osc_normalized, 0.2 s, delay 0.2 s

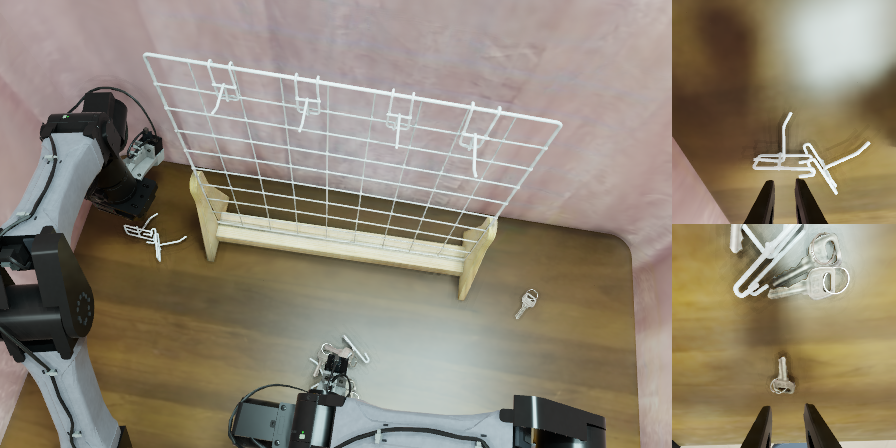R 47 18 65, -1 2 -100, -24 -97 -1, 25. L 421 338 66, -1 1 -100, -34 -94 -1, 17. Camera 16 2 947, 40 -1 -92, -1 -100 1

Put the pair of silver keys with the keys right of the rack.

[-0.002, -0.004, -0.003, 0.000, 0.000, 0.000, 0.44, 0.000, 0.000, 0.000, 0.000, 0.000, 0.000, 0.62]
